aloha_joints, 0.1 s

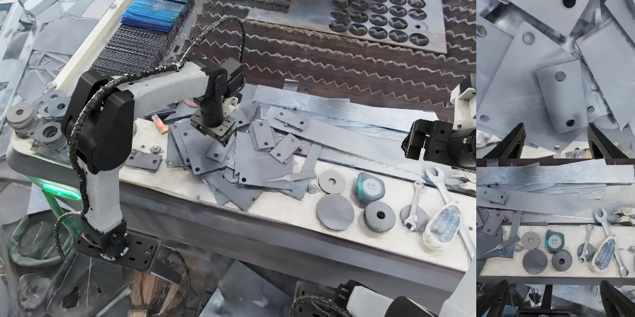R joints -13 78 98 -83 -7 -12, 280 -324 304, 46 1 -89, 1 -100 0, 93. L joints -25 114 88 -65 1 -6, 338 122 70, -1 -1 -100, -33 -94 1, 65. Camera -60 -54 753, 45 13 -88, 27 -96 0
[-0.435, 1.982, 1.541, -1.132, 0.012, -0.097, 0.69, -0.227, 1.361, 1.709, -1.456, -0.114, -0.208, 1.00]

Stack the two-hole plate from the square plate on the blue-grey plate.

[-0.455, 2.024, 1.576, -1.133, 0.000, -0.323, 0.70, -0.227, 1.361, 1.709, -1.456, -0.114, -0.208, 1.00]
